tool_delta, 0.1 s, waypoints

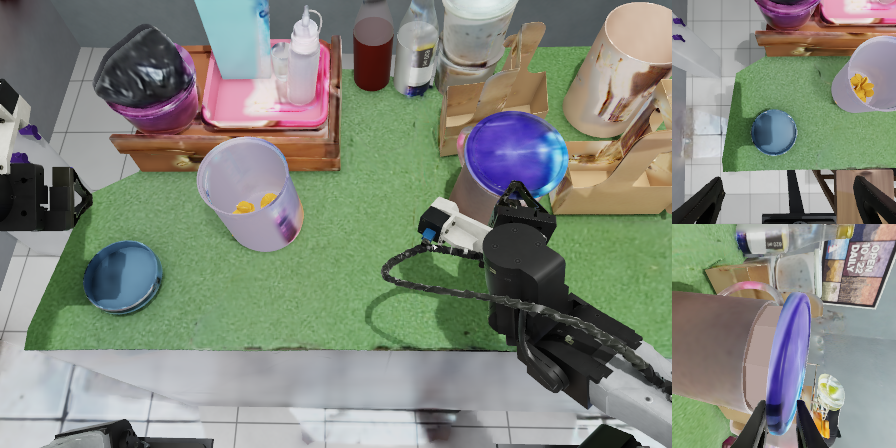R 209 570 318, 21 26 94, 5 -96 26, 22. L -348 480 273, 1 89 46, 100 -1 -2, 93. Camera 783, -3 90 44, 100 4 0

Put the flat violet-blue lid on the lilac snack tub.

R501501500499501501488
